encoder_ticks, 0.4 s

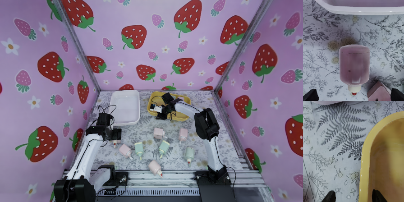R joints 30 129 100 -37 -23 -43, 422 10 60, 13 54 -83, 98 -22 1, 45. L joints 1 60 47 -56 -1 -2, 225 313 130, 34 1 -94, 6 -100 1, 88. Camera -115 57 889, 64 0 -77, 0 -100 -1
2384,3512,3185,1626,1781,1557,45,2055,2736,2579,1413,2032,2025,88

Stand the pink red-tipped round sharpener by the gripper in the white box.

2386,3524,3198,1616,1771,1558,50,2054,2735,2575,1408,2031,2024,89
